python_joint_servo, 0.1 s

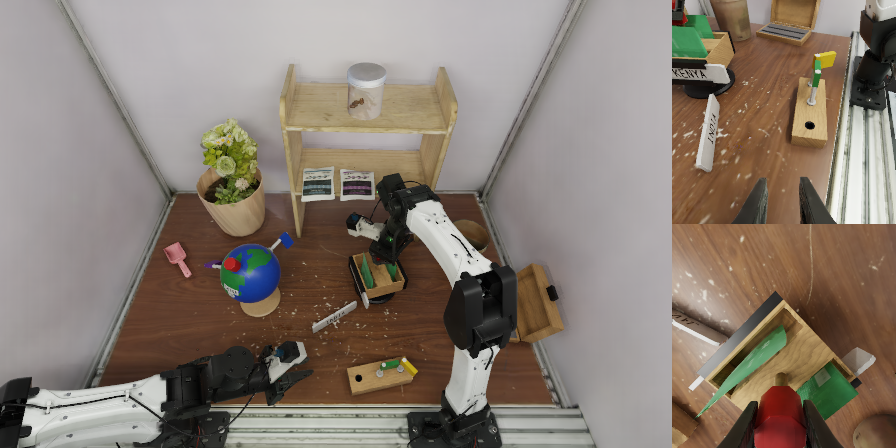R joints 18 108 102 -72 -9 -42, 372 -155 153, 11 20 -97, 88 -48 0, 30. L joints -70 47 14 7 -1 0, 102 27 119, 31 -84 -44, -94 -34 -1, 25. Camera -125 -42 883, 64 0 -77, 0 -100 0
right.servo_j([0.319, 1.892, 1.783, -1.250, -0.154, -0.736])
right.gripper.move(0.030)
left.servo_j([-1.229, 0.818, 0.253, 0.114, -0.018, -0.002])
left.gripper.move(0.025)

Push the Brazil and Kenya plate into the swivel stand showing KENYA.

right.servo_j([0.307, 1.910, 1.799, -1.235, -0.178, -0.743])
right.gripper.move(0.014)
left.servo_j([-1.229, 0.818, 0.253, 0.114, -0.018, 0.000])
left.gripper.move(0.026)
